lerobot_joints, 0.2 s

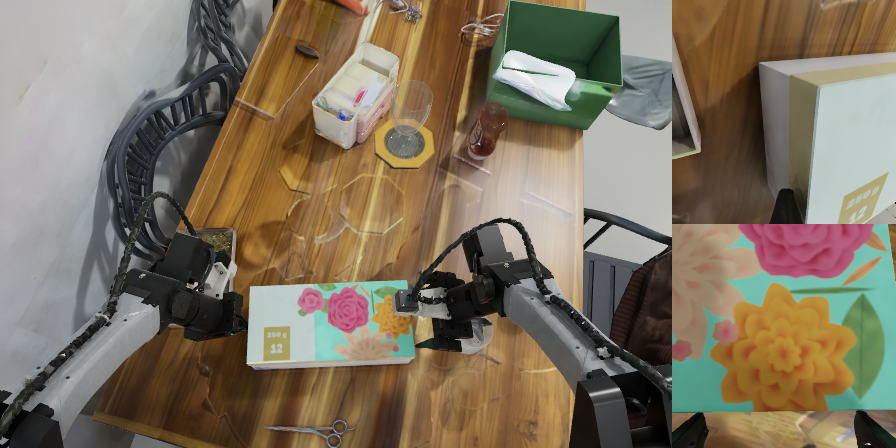R joints 8 98 58 -45 -34 -81, 287 -175 70, 0 56 -83, 100 0 0, 93. L joints -18 97 61 -45 25 -21, 283 142 75, 0 -44 -90, 1 -90 44, 0. Camera 79 -26 897, 44 -1 -90, -3 -100 -1
{"right_j1.pos": 8.3, "right_j2.pos": 97.6, "right_j3.pos": 58.1, "right_j4.pos": -44.8, "right_j5.pos": -33.7, "right_j6.pos": -80.6, "right_grip.pos": 100, "left_j1.pos": -18.5, "left_j2.pos": 97.2, "left_j3.pos": 61.4, "left_j4.pos": -45.4, "left_j5.pos": 24.6, "left_j6.pos": -20.9, "left_grip.pos": 0}

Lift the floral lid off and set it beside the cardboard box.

{"right_j1.pos": 8.2, "right_j2.pos": 97.7, "right_j3.pos": 58.1, "right_j4.pos": -44.6, "right_j5.pos": -33.8, "right_j6.pos": -80.7, "right_grip.pos": 100, "left_j1.pos": -18.5, "left_j2.pos": 97.2, "left_j3.pos": 61.5, "left_j4.pos": -45.1, "left_j5.pos": 24.7, "left_j6.pos": -20.8, "left_grip.pos": 0}
